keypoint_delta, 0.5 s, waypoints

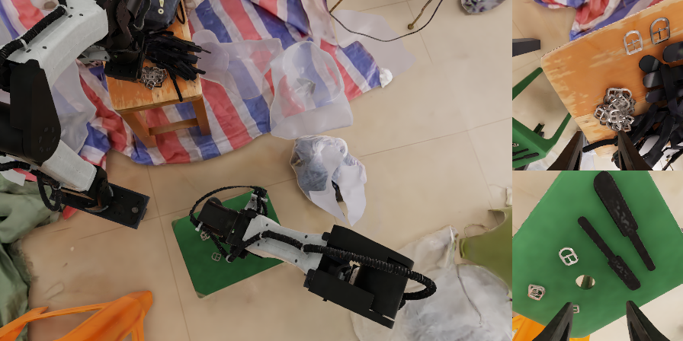R 46 897 16, 2 100 -2, 94 -2 -35, 49. L -211 777 383, 0 100 2, 12 -2 99, 33. Camera 1239, 9 98 20, 100 -9 0

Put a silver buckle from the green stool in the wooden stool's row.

R565463538494499498506499504 L551489425514501495480498494
